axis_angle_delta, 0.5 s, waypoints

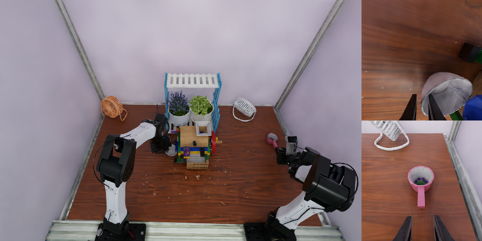R 364 -463 53, 87 0 -50, 1 -100 0, 30. L 370 140 33, 6 -22 -97, 24 -94 23, 16. Camera -115 58 882, 64 0 -77, 0 -100 0

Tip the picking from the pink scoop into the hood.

right position: 1.2 0.2 -0.6; rotation: -0.62 -0.41 -0.66 0.2; gripper: 3.0
left position: -0.6 1.0 4.3; rotation: 0.24 -0.97 -0.04 0.5; gripper: 1.5
